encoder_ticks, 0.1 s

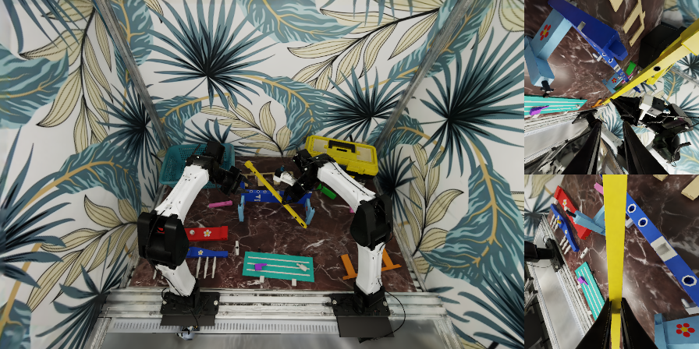R joints 25 118 108 -73 -31 -22, 343 -40 158, -15 52 -84, 73 -52 -45, 14. L joints -12 99 92 -60 43 -67, 360 112 231, 13 -73 -67, 68 -43 60, 30. Camera -114 68 893, 63 -1 -78, 0 -100 2
2338,3393,3278,1218,1690,1796,14,1916,3176,3092,1370,2542,1285,30

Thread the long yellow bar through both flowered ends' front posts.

2339,3368,3277,1238,1682,1805,0,1874,3113,3051,1500,2456,1318,29
